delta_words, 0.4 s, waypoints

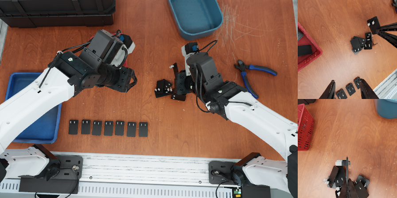R 110 770 289, -35 77 53, 94 27 23, 2. L -49 713 255, 45 87 20, 84 -33 -43, 37. Camera 855, 2 96 26, 100 -2 0

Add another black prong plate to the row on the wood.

R left 12 up 18 near 25 tipaway 1 cw 4 tipleft 23 close 2 L right 53 up 19 away 12 tipnear 15 ccw 5 tipright 6 open 1
